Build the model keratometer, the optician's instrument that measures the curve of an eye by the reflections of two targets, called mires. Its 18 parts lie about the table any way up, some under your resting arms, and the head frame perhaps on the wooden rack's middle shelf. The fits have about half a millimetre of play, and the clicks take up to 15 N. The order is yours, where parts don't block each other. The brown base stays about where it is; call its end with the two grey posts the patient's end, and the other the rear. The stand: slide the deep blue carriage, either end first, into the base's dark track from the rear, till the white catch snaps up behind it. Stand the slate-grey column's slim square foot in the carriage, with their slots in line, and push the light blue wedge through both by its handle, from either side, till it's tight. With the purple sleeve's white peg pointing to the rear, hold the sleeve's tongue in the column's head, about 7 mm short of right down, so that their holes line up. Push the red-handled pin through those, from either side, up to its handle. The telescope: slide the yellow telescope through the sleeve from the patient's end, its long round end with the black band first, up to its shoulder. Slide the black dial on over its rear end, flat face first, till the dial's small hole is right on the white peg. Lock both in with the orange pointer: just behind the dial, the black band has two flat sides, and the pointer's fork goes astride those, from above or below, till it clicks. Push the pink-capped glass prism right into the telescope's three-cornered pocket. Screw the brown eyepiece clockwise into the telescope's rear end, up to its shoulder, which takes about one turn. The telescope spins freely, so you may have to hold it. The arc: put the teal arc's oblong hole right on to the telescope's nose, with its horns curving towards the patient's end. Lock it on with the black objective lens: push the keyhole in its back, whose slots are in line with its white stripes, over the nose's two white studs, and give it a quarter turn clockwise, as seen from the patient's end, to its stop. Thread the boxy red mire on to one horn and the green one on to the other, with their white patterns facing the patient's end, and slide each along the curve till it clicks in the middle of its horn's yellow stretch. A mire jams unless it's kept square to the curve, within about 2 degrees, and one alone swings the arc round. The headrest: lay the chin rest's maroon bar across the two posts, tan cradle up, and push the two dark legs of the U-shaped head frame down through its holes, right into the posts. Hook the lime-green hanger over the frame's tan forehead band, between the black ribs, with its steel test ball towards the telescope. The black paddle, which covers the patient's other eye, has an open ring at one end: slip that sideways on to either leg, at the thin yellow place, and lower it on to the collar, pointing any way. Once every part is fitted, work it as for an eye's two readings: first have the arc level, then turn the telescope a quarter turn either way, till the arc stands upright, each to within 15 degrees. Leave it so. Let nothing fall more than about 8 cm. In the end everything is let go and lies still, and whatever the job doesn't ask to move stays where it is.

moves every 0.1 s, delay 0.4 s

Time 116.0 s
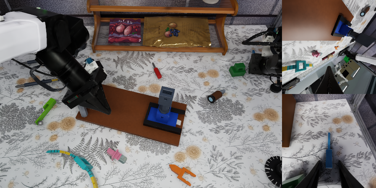C553 R604644388514573566598497482045 L481616322559575469580442514000

R501502497499501500488
R501502497499500500488
R501502497
R500503498
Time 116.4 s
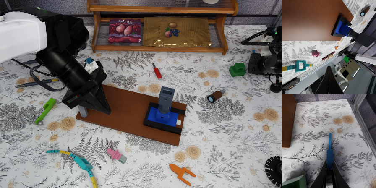C553 R604644388514573567598497483013 L481616322559575469580442514000

R499502498
R499502498
R500502498
R500502498
R500502498
R499502498
R499502498
R499502498
R499502498
R499502498
R499502498
R499492498 L502504506505504499500
R499482498 L505508511510509497500
R497468496498501502490 L507511516515513495500
R496453495498502503490 L509513521518516495500
R483450493497504507490 L509511521519516495500
R473448495499506510490 L510509521519516495500
R466448498501507511490 L508507518517514496500
R462449499502508511490 L508507518516513496500
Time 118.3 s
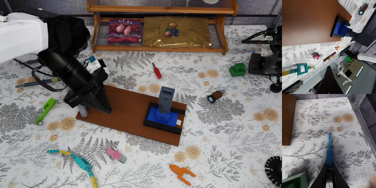C553 R604644387514575565598496483013 L482617323559575470580440507000

R463449498503509510490 L508508518516513497500
R464450497503510509490 L508508518516513497500
R464449496504510508490 L509509518516514497500
R465448496504510507490 L508509518516514497500
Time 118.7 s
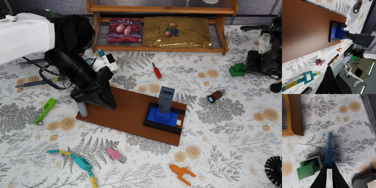C553 R595639380508585553598503480013 L484620328559576473575436485000

R466448494504509506490 L509509518516514497500
R467447492504509505490 L509510518516513497500
R468448490505509504490 L509511518516513496500
R469449489505509504490 L509512519516513496500
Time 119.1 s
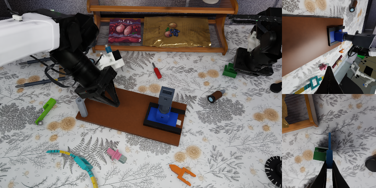C553 R582635374504590544596508475013 L486622331559577475571436469000

R470449487505509503490 L509516520516513497500
R471449486505509503490 L510520520516513497500
R472450484505509502490 L510522520517514497500
R474450481505509501490 L509526517514511498500
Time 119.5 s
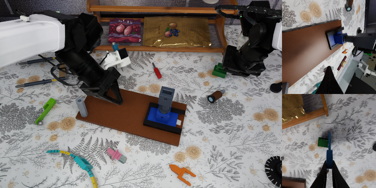C553 R571630367503592538595509471013 L487624334558578477565438455000

R476451479505509501490 L507529514511508498500
R477452478505509501490 L505532510507505499500
R479453476506508500490 L503529506505503500500
R481453475507508499490 L502525505504502500500
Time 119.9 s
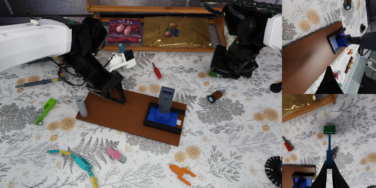C553 R559623358504595531594507466013 L489630338558579480556443440000

R482454473507508499490 L502519505504502500500
R484454472507508499490 L502515504503502500500
R486455471508508499490 L501515502
R487457470508508498490 L501516500
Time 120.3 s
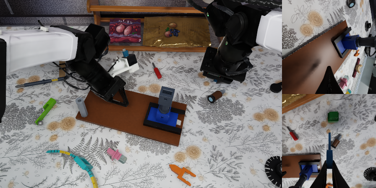C553 R551617347507596526593503464013 L490637340559579482553446435000

R489458468509507497490 L499518499500501502500
R490459468510507497490 L498519498500501503500
R492460467510507497490 L496520498499501504500
R492463467513506496490 L496519497499501504500
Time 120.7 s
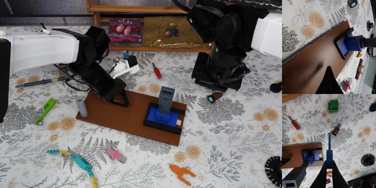C553 R544611336512596524593498463014 L491639341559579483552447433000

R490466467515506495490 L496519497499501504500
R491469469516505496490 L496517497500501504500
R487479474518505496490 L496515498500501503500
R483487479520504497490 L497514498500501503500
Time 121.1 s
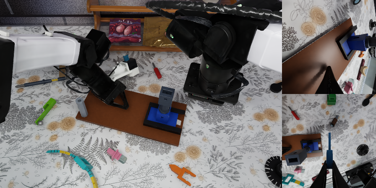C553 R538605323518595525593492463014 L490641341558580483553447433000

R483493485520504498490 L497514498500501503500
R480502490520503500490 L497514498500501503500
R477509496519503502490 L497514498500501503500
R472514499519502503490 L497514498500501503500
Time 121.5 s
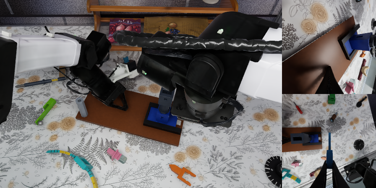C553 R533601312524592532593487466014 L490642340557580482553447434000

R467518501518501506490 L496514497499500503500
R466520502518501508490 L496514496499500504500
R467521503517501509490 L496514496499500504500
R468523504516501509490 L496514496499500504500
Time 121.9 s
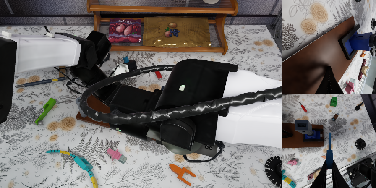C553 R526606304529584545593485468014 L490642340557580482553447434000

R469525505515500510490 L496514496499500504500
R471527505514500510490 L496514496499500504500
R473527507513500511490 L496514496499500504500
R475524508512500511490 L496514496499500504500
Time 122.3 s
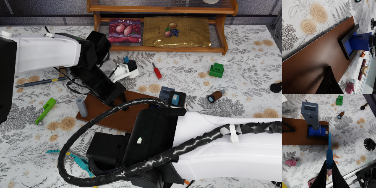C553 R518617300529579554594485470014 L490642340558580482553447433000

R478520509511500511490 L496514496499500504500
R479514510510500510490 L496514496499500504500
R481504509509500510490 L496514496499500504500
R485497514508501509490 L495514496499500504500
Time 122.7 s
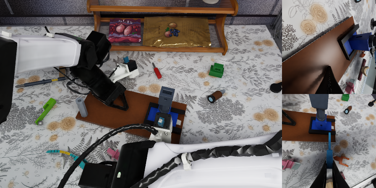C553 R513630299528575560595488472014 L490642340558580482553447433000

R489492517507501508490 L496514496499500504500
R492491519507501507490 L495514496499500504500
R494491519506500506490 L495514496499500504500
R495490518506500505490 L495514496499500505500
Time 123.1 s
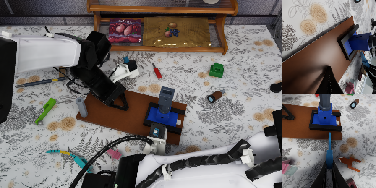C553 R511638300525574563596491472014 L490642340558580482553447433000

R493488518506500505490 L495514496499500505500
R492486518506500506490 L495514496499500505500
R493486517506500506490 L495513496499500505500
R493486514506500506490 L495514496499500505500
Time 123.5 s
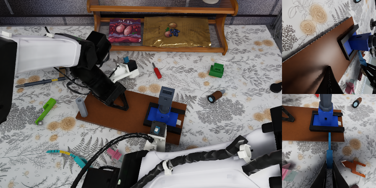C553 R510639302524574563596493472014 L490642340558579482552447433000

R493485513506500506490 L495514496499500505500
R493484513506501506490 L495513496499500505500
R493483513507501506490 L495514496499500505500
R493483513507502507490 L495513496499500505500
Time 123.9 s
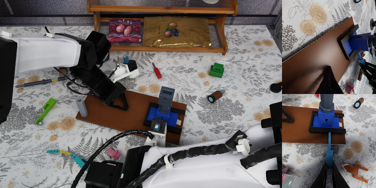C553 R511640304524574563596493472014 L490642340558579482552447433000

R493483513507502507490 L495513497499500505500
R493483513506502507490 L495514497499500505500
R493484512507501506490 L495514497499500505500
R494486511507501504490 L495513497499500504500
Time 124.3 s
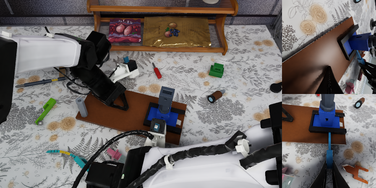C553 R511641304523574563596492474014 L490642340558579482552447433000

R496489511507501501490 L495513497499500504500
R498490510507501500490 L495513497499500504500
R498491510506501500490 L495513497499500505500
R499491509506501500490 L495513497499500505500
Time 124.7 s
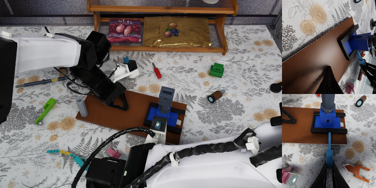C553 R510640305521575562596496473014 L490642340558579482552447433000

R499491509506501500490 L495513497499500504500
R499491509506501500490 L495513497499500504500
R499491509506501500490 L496514497499500504500
R499491509506501500490 L496513497499500504500
R499491509506501500490 L495513497499500505500
R498491509506501500490 L495513497499500505500
R499491509506501500490 L495513497499500505500
R499491509506501500490 L496513497499500504500
R499493504503500500490 L496513497499500504500
R499494498500500500490 L495513497499500504500
R500485496 L495513497499500504500
R500476494501501500490 L495514497499500505500
R501470487499501499490 L495513497499500505500
R502471479496501498490 L495513497499500504500
R505485477494501496490 L495513498499500504500
R506497477492500496490 L496513497499500504500
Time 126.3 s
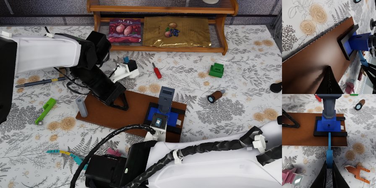C553 R509636307519573566596500472014 L490642340558579482552447433000

R507507479491500495490 L496513497499500504500
R506510481491500496490 L496513497499500504500
R503510481492499497490 L495513497499500505500
R502510482492499498490 L495513497499500505500
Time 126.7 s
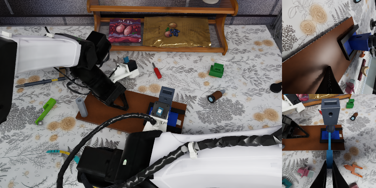C553 R508625308519569569595503470014 L490642340558579482552447433000

R501510483492499499490 L495513497499500504500
R501510487492500499490 L496514497499500504500
R501509490493501500490 L496513497499500504500
R500507494495500500490 L495513497499500505500
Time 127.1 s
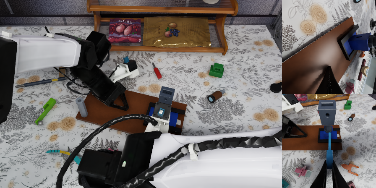C553 R509625306521569569595501470014 L490642340558579482552447433000

R499505496 L495514497499500505500
R499503498 L495514497499500504500
L496513497499500504500
L495513497499500504500
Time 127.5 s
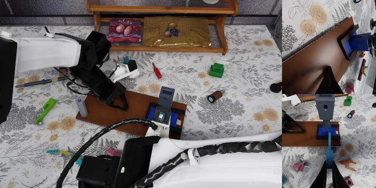C553 R510626303522572566595498470014 L490642340558579482552447433000

L495513497499500505500
L495514497499500505500
L495513497499500504500
L496513497499500504500
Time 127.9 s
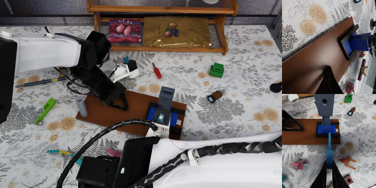C553 R510627302521574564595498470014 L490642340558579482552447433000

L495514497499500504500
L495513497499500504500
L495513497499500505500
L495514497499500505500
L495514497499500504500
L495513497499500504500
R496506497505500499490 L495513497499500504500
R490512493510499499490 L495514497499500505500
R491521497511499499490 L495513497499500505500
R495524504509501501490 L495513497499500504500
R498521510507502503490 L495513497499500504500
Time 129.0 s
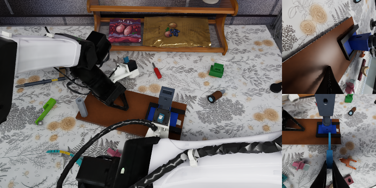C553 R509627302521574564596498470014 L490642340558579482552447433000

R497514512506503504490 L496513497499500504500
R498507514505502504490 L495513497499500504500
R500501515504502503490 L495513497499500504500
R502498516503502502490 L495513497499500505500
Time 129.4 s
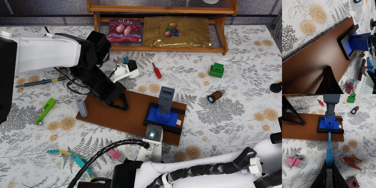C553 R508634299521569569597495475014 L490642340558579482552447433000

R502496515503501501490 L495513497499500505500
R502496514 L496513497499500504500
R502496513 L495513497499500504500
R502495513 L496513497499500504500
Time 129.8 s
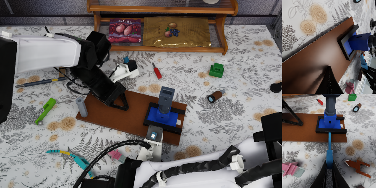C553 R508638303521567571596499472014 L490642340558579482552447433000

R501494511 L495514497499500504500
R500493508 L495513497499500505500
R499492506502500502490 L495513497499500505500
R499492505502501503490 L495513497499500504500
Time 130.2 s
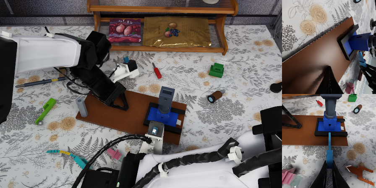C553 R509639306522567571596498472014 L490642340558579482552447433000

R500492505502501503490 L496513497499500504500
R500492504502501502490 L496514497499500504500
R500492504502501502490 L495513497499500505500
R499493502 L495513497499500505500
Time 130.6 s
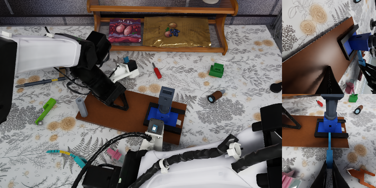C553 R509639307522567571596498473014 L490642340558579482552447433000

R499495502 L495513497499500505500
R500498501 L495514497499500504500
L496513497499500504500
L496513497499500504500
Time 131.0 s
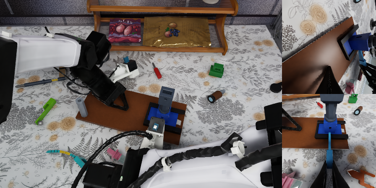C553 R509638308521566572596499472014 L490642340558579482552447433000

L495513497499500505500
L495513497499500505500
L495514497499500504500
L495513497499500504500
L495513497499500504500
L495514497499500505500
L496513497499500505500
R501499499 L495513497499500504500
R502499499499501502490 L495514497499500504500
R502499500 L496513497499500504500
L495513497499500505500
R502503499 L495514497499500505500
R502504499 L495513497499500504500
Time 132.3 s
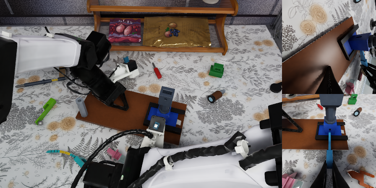C553 R509637308521566572596500472014 L490642340558579482552447433000

R502504500 L495513497499500504500
R502504501 L496513497499500504500
R502504502 L495513497499500504500
R502504503 L495513497499500505500
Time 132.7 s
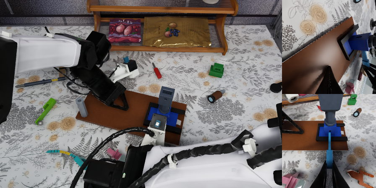C553 R509636309520566572596502471014 L490642340558579482552447433000

R502504503 L495513497499500505500
R501504503499498499490 L495513497499500504500
R501502503 L495513497499500504500
R501501503 L496513497499500504500
R500500503 L496513497499500504500
